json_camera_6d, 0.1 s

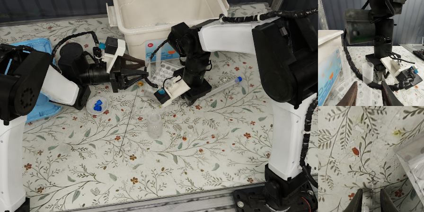R 87 -21 840, -7 60 80, -51 -71 49, 23. L -45 -103 772, 99 -11 6, 13 83 -54, 34. Camera 711, 0 -55 -84
{"right": {"position": [0.087, -0.021, 0.840], "rotation": [-0.857, 0.375, -0.354, -0.511, -0.709, 0.486], "gripper": 0.023}, "left": {"position": [-0.045, -0.103, 0.772], "rotation": [-0.011, -0.541, -0.841, 0.126, 0.834, -0.537], "gripper": 0.034}}

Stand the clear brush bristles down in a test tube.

{"right": {"position": [0.083, -0.018, 0.852], "rotation": [-0.855, 0.374, -0.359, -0.510, -0.727, 0.460], "gripper": 0.022}, "left": {"position": [-0.034, -0.107, 0.774], "rotation": [-0.013, -0.547, -0.837, 0.150, 0.827, -0.542], "gripper": 0.034}}
